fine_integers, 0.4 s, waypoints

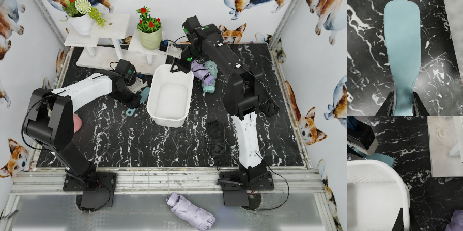R 435 -21 162, 6 60 -80, 98 -17 -6, 5. L 324 146 66, 18 -20 -96, -58 -81 6, 25. Camera -151 -31 835, 47 1 -88, -1 -100 -1
43461,-2119,16238,-20181,-16641,-6169,547,32362,14581,6574,28439,-8915,3576,2452

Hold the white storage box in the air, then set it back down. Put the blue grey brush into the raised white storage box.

38253,-5442,23908,-22686,-13003,-6508,0,31664,14396,22055,27634,-9613,5668,0
